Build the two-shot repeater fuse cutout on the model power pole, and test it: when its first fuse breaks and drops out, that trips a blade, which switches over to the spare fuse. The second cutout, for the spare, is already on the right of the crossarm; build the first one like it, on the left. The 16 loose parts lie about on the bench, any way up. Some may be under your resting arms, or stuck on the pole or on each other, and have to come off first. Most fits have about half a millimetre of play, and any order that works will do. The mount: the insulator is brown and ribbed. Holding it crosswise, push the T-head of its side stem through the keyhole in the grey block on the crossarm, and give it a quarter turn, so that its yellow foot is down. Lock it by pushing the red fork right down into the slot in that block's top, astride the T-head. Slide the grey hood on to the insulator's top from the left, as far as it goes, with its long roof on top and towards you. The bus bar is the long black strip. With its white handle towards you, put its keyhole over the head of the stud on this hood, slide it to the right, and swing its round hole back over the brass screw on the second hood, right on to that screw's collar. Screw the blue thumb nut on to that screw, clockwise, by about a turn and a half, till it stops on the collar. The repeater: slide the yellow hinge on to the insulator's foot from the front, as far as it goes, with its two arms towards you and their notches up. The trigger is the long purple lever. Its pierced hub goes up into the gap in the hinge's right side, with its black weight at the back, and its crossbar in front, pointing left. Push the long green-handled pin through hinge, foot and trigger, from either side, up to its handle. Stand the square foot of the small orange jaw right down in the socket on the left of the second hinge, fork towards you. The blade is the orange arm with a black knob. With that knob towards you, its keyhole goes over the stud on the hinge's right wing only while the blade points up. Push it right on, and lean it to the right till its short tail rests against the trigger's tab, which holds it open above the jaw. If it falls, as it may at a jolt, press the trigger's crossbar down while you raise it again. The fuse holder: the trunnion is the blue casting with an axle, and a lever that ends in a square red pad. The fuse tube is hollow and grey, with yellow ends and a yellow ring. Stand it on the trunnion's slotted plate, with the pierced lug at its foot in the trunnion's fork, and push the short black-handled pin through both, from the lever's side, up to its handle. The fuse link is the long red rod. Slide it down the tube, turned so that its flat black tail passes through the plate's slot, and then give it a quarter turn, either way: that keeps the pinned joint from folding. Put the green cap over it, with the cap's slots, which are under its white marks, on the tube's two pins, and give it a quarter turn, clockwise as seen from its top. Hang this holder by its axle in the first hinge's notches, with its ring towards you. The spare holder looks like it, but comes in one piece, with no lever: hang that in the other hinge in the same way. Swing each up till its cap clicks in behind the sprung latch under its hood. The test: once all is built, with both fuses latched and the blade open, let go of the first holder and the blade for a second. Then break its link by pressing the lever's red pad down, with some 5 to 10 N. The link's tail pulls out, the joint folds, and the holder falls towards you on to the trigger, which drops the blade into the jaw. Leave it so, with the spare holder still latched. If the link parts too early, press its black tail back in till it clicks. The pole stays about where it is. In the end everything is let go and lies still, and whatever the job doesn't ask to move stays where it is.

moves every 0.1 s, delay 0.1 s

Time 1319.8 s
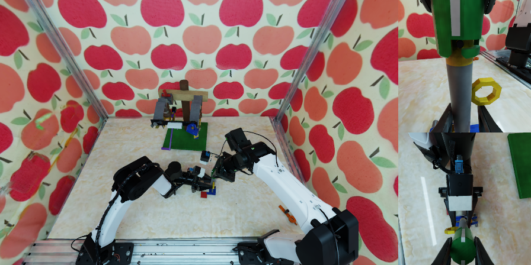C549 R513657326448585513520497598028 L515683326598499480480502402031

R502503495497498498490
R502503495497499498490
R502503495497499499490
R502503496497499499490
R502503495497499499490
R502503495497499498490 L499500503500500500469
R502503495497499498490 L499500505500500500469
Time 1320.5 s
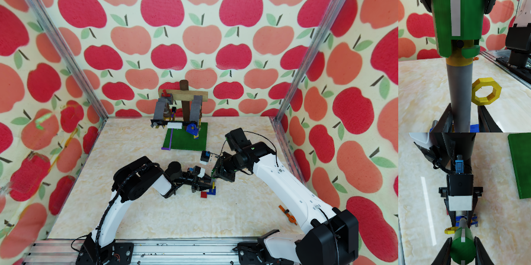C549 R513657326448584513520497598028 L515683326598499481481502402026

R501503496497507498490 L499500502500501500481
R501503495497514498490 L499500502500501500482
R501503496497521498490 L499500502500501500482
R501503496497525498490
